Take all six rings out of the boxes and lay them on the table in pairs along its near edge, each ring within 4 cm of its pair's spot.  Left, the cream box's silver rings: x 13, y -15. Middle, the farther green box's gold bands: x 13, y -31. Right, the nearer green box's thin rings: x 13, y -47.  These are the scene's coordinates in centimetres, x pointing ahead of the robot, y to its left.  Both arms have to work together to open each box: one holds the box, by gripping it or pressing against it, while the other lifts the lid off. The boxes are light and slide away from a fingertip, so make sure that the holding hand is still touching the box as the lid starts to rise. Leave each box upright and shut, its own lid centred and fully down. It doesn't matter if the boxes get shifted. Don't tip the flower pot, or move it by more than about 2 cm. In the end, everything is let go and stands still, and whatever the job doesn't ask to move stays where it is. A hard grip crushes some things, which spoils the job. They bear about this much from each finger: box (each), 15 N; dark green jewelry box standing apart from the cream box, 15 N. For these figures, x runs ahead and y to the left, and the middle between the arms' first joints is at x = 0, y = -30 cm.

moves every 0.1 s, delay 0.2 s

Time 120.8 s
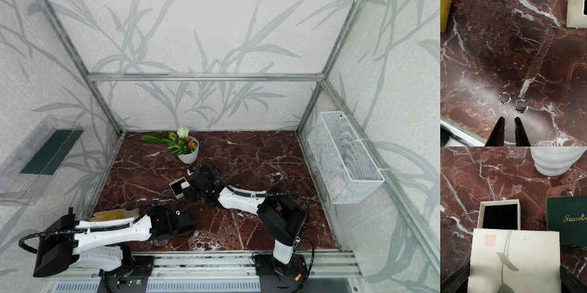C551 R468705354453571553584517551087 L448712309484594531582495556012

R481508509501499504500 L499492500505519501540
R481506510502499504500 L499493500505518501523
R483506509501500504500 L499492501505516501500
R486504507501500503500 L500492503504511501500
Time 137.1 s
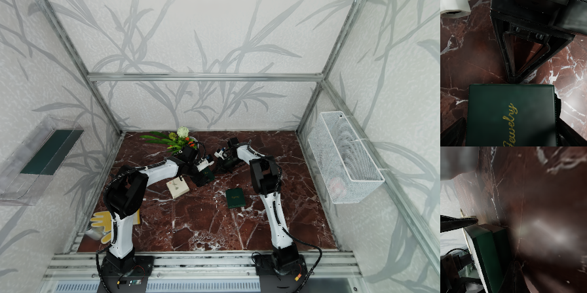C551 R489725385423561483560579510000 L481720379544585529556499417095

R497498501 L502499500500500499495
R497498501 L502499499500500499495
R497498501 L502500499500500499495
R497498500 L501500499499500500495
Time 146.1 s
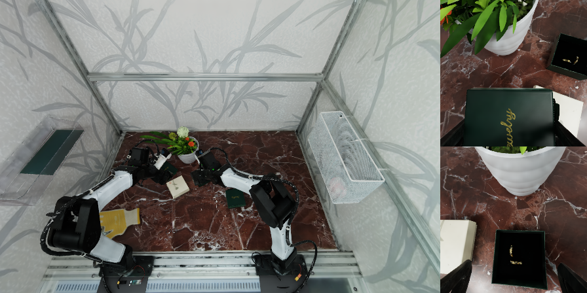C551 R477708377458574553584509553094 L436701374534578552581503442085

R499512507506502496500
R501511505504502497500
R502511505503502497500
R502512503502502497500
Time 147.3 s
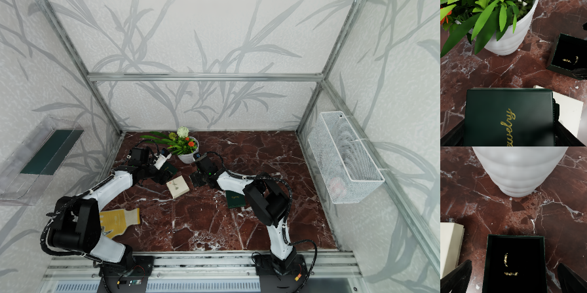C551 R476713379464572559585500552094 L436701374534578552581503442085

R500506501
R500512502
R500514502
R501518501499501500500
R502516501
R501513501
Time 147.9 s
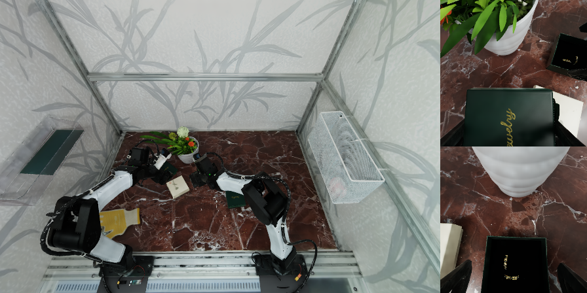C551 R475715379463571560585500552094 L436701374534578552581503442085

R501509502
R501508502
R502509501
R502512501
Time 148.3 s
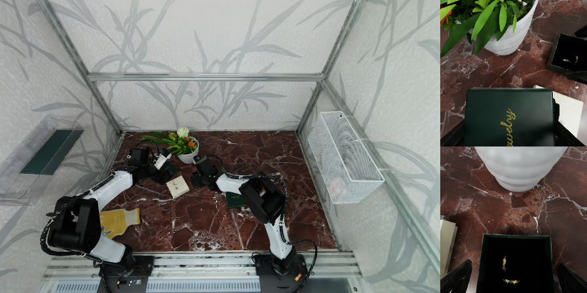C551 R475718379464572560585500552094 L436701374534578552581503442085

R503513500
R502510500
R502506501
R502503501
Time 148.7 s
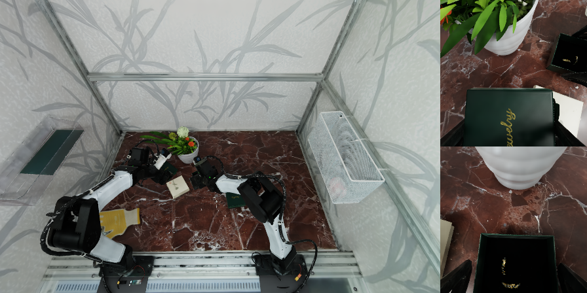C551 R475721379463571560585500552094 L436701374534578552581503442085

R502503501
R502503501
R502503500
R502503500
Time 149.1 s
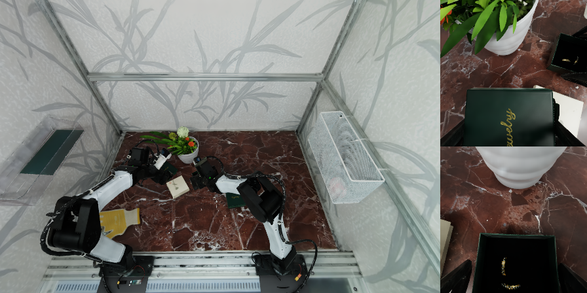C551 R475721380463571560585500552094 L436701374534578552581504442085

R501502500
hold
hold
R500500499500500500495
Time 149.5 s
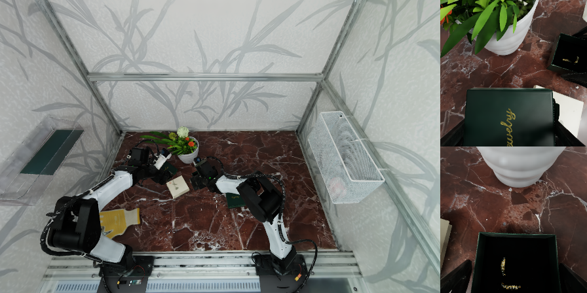C551 R475721379463572560585500552094 L436701374534578552581504442085

R500500499500500500495
R500500500500500500495
R500499500500500501495
R500499500500500501495
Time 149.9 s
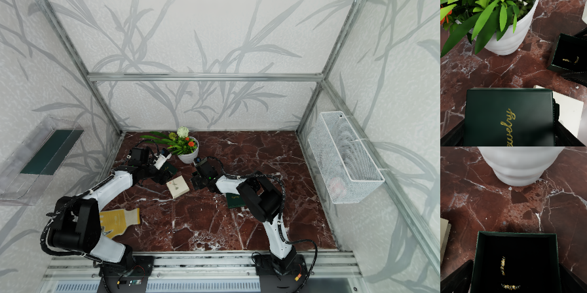C551 R476722379464572559585500552090 L436701374534578552581504442085

R500499500500500501495
R499499500500500501495
R499498500500500501495
R499499500500500500495
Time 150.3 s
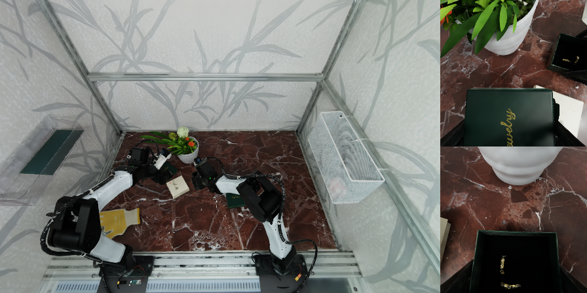C551 R476722379464572559585500552083 L436701374534578552581504442085

R499499500500499500495
hold
hold
hold
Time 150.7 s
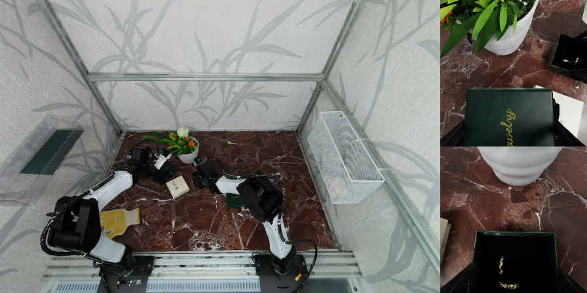C551 R476722379464572560585500552079 L436701374534578552581504442085

R500499501501500500508
hold
hold
hold
hold
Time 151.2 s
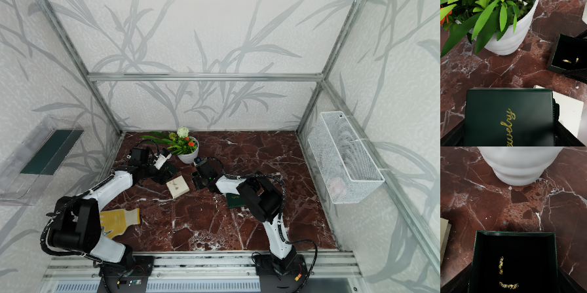C551 R476722379463572559585500552079 L436701374534578552581504442085

hold
R500491500
R500483500
R502473498
R504462497
R515462491
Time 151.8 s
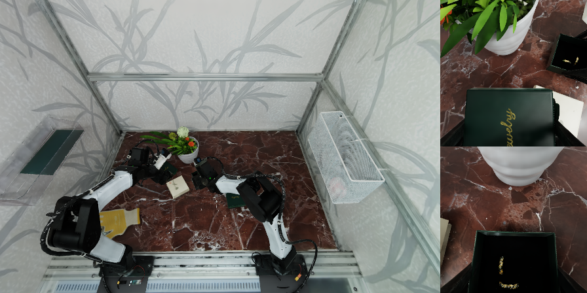C551 R476722379464572559585500552079 L436701374534578552581504442085

R522466488
R523478488
R520497491
R512506495
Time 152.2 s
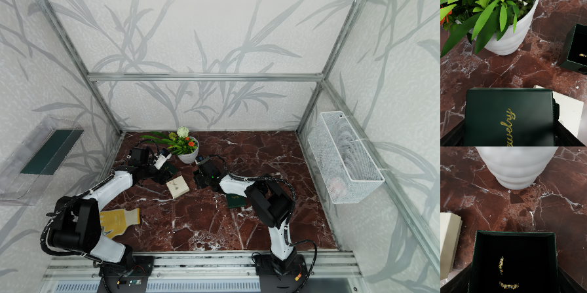C551 R480714376463571560585501552079 L436701374534578552581504442085

R509508496
R505502499
R502500503502499502500
R500499504502500502500
